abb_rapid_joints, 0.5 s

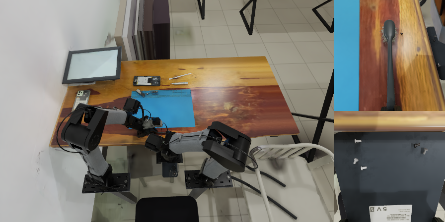R joints 64 83 32 -36 7 63, 107 -58 -5, 12 -1 -99, 0 -100 1, 73. L joints -22 101 42 -15 44 67, 240 9 20, -6 -72 -69, -100 10 -1, 8. Camera -168 -43 890, 52 -1 -85, -4 -100 -1
T_ROB_R: MoveAbsJ [63.5,83.4,32.4,-36.3,6.5,63.5], vmax, fine, tool0;
T_ROB_R: g_MoveTo 73.1;
T_ROB_L: MoveAbsJ [-21.8,100.7,42.1,-14.6,43.5,67.2], vmax, fine, tool0;
T_ROB_L: g_MoveTo 7.7;

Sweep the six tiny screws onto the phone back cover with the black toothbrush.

T_ROB_R: MoveAbsJ [63.8,82.7,31.9,-35.7,7.5,64.0], vmax, fine, tool0;
T_ROB_R: g_MoveTo 66.7;
T_ROB_L: MoveAbsJ [-24.7,95.6,33.7,-10.3,41.3,63.1], vmax, fine, tool0;
T_ROB_L: g_MoveTo 0.8;
